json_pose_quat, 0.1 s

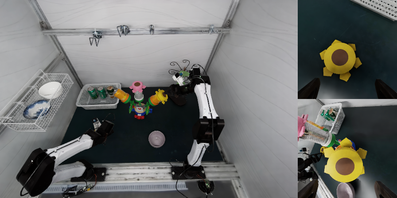R 406 -210 301, 31 71 -63, 39 -71 -59, 87. L 259 267 72, 60 33 -73, 51 -86 4, 88. Camera -135 -60 882, 65 -1 -76, -2 -100 0
{"right": {"position": [0.406, -0.210, 0.301], "rotation": [0.362, -0.895, -0.127, -0.227], "gripper": 0.087}, "left": {"position": [0.259, 0.267, 0.072], "rotation": [0.080, -0.894, -0.255, -0.360], "gripper": 0.088}}

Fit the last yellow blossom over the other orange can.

{"right": {"position": [0.403, -0.208, 0.303], "rotation": [0.364, -0.894, -0.126, -0.228], "gripper": 0.089}, "left": {"position": [0.259, 0.282, 0.061], "rotation": [0.107, -0.886, -0.266, -0.365]}}
